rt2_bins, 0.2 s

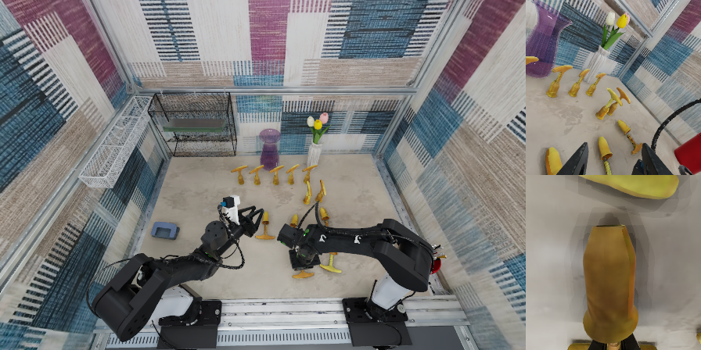R 150 -81 13, 0 0 -100, 13 -99 0, 10. L 285 82 195, 72 -69 -3, -57 -62 55, 44. Camera -113 60 883, 63 0 -78, -1 -100 -1

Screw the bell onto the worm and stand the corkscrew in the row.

0 115 126 134 127 127 125 255 128 128 128 128 128 128 131
